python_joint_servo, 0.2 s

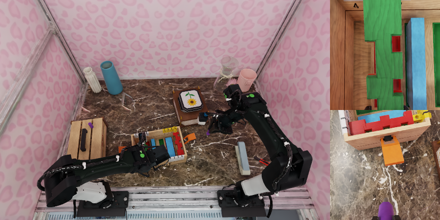R joints 12 85 80 -79 -26 -77, 245 -173 202, -1 47 -88, 100 0 -1, 14. L joints -65 77 47 -51 -28 -71, 170 121 90, 48 7 -87, 15 -99 0, 29. Camera -136 20 940, 55 1 -83, -1 -100 -2
right.servo_j([0.206, 1.480, 1.395, -1.382, -0.462, -1.340])
right.gripper.move(0.014)
left.servo_j([-1.133, 1.343, 0.821, -0.887, -0.483, -1.241])
left.gripper.move(0.029)

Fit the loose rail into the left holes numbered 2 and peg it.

right.gripper.move(0.000)
left.servo_j([-1.053, 1.357, 0.850, -0.902, -0.368, -1.155])
left.gripper.move(0.000)
